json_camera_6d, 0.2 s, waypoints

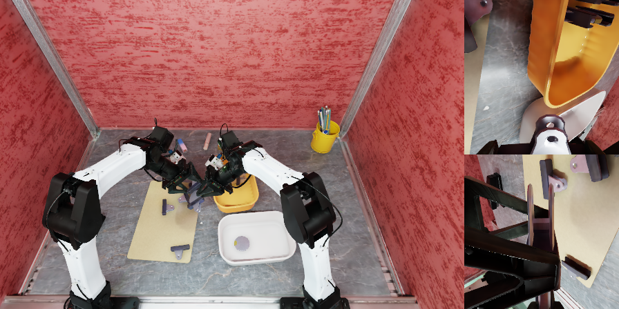R -99 125 850, -74 57 34, 65 50 57, 7. L -133 104 889, 64 51 57, 75 -59 -32, 58. Camera 888, 0 -63 -77
{"right": {"position": [-0.099, 0.125, 0.850], "rotation": [-0.158, -0.650, 0.743, 0.651, 0.497, 0.574], "gripper": 0.007}, "left": {"position": [-0.133, 0.104, 0.889], "rotation": [-0.171, -0.627, 0.760, 0.745, -0.587, -0.316], "gripper": 0.058}}

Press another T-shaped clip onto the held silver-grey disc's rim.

{"right": {"position": [-0.099, 0.122, 0.854], "rotation": [-0.130, -0.652, 0.747, 0.665, 0.502, 0.553], "gripper": 0.000}, "left": {"position": [-0.135, 0.108, 0.889], "rotation": [-0.181, -0.611, 0.771, 0.756, -0.587, -0.289], "gripper": 0.018}}
